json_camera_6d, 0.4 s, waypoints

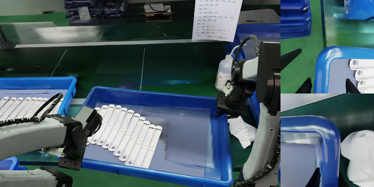R 309 85 856, -13 58 80, 96 27 -4, 26. L -226 212 754, -29 46 84, 12 -85 51, 55. Camera 701, -6 -75 -66
{"right": {"position": [0.309, 0.085, 0.856], "rotation": [0.241, -0.767, 0.594, 0.962, 0.270, -0.043], "gripper": 0.026}, "left": {"position": [-0.226, 0.212, 0.754], "rotation": [-0.950, -0.247, -0.191, 0.119, -0.851, 0.511], "gripper": 0.055}}

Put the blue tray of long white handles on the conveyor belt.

{"right": {"position": [0.291, 0.029, 0.850], "rotation": [0.200, -0.820, 0.536, 0.970, 0.242, 0.008], "gripper": 0.000}, "left": {"position": [-0.217, 0.178, 0.699], "rotation": [-0.949, -0.265, -0.173, 0.121, -0.809, 0.575], "gripper": 0.056}}
